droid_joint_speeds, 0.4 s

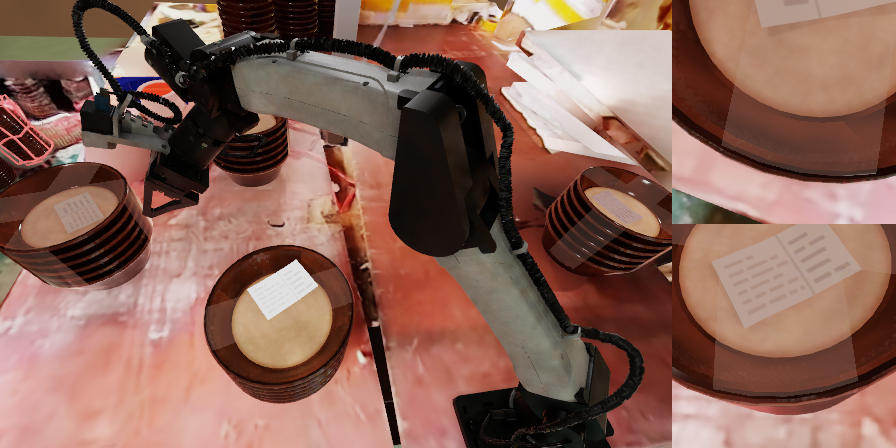R joints 47 141 134 -52 -36 -39, 324 186 131, -15 71 -69, 99 15 -7, 60. L joints 35 106 86 -85 30 106, 281 402 132, 10 -54 -84, -93 -35 12, 33. Camera -15 -14 465, 62 -14 -78, -13 -99 7

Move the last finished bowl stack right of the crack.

[0.04, 0.09, 0.03, 0.06, 0.03, -0.03, 0.35, -0.06, 0.24, -0.02, 0.04, 0.00, 0.12, 0.66]
